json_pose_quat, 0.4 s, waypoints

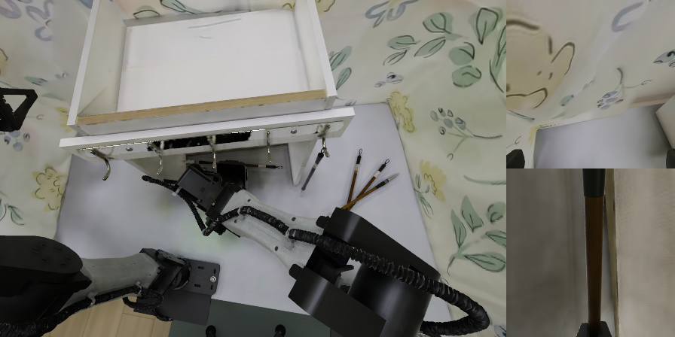R 283 122 36, 74 1 -67, 67 3 74, 6. L 276 504 307, 83 1 -55, 1 -100 0, 94. Camera 89 12 614, 31 12 -94, 15 -99 -7
{"right": {"position": [0.283, 0.122, 0.036], "rotation": [0.286, 0.635, 0.659, 0.284], "gripper": 0.006}, "left": {"position": [0.276, 0.504, 0.307], "rotation": [0.004, -0.881, -0.003, -0.473], "gripper": 0.094}}

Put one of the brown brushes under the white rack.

{"right": {"position": [0.327, 0.124, 0.016], "rotation": [0.249, 0.558, 0.725, 0.316], "gripper": 0.000}}
